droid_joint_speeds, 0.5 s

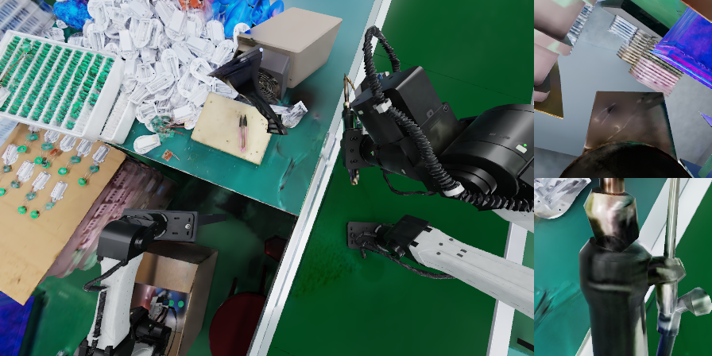R joints 45 65 57 -61 15 33, 202 -165 161, 42 7 -90, 17 -99 0, 32. L joints 171 191 119 -22 78 -117, -375 535 -254, 17 97 -20, -86 4 -50, 56. Camera 51 0 552, 17 3 -99, 5 -100 -2

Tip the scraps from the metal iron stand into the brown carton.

[0.00, 0.00, 0.00, 0.00, 0.00, 0.00, 1.00, 0.00, -0.04, -0.08, 0.06, -0.01, 1.92, 0.84]
